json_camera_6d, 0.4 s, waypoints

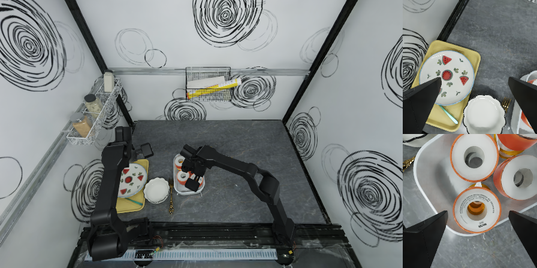R -23 222 847, -17 58 80, 39 -70 59, 79. L -316 109 765, -21 18 96, 91 -32 26, 85. Camera 896, 0 -64 -77
{"right": {"position": [-0.023, 0.222, 0.847], "rotation": [-0.903, -0.414, 0.112, 0.395, -0.701, 0.594], "gripper": 0.079}, "left": {"position": [-0.316, 0.109, 0.765], "rotation": [-0.356, -0.929, 0.095, 0.909, -0.322, 0.264], "gripper": 0.085}}

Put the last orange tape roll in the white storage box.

{"right": {"position": [0.033, 0.220, 0.786], "rotation": [-0.903, -0.414, 0.111, 0.394, -0.701, 0.594], "gripper": 0.086}, "left": {"position": [-0.316, 0.109, 0.765], "rotation": [-0.356, -0.930, 0.094, 0.909, -0.322, 0.264], "gripper": 0.085}}
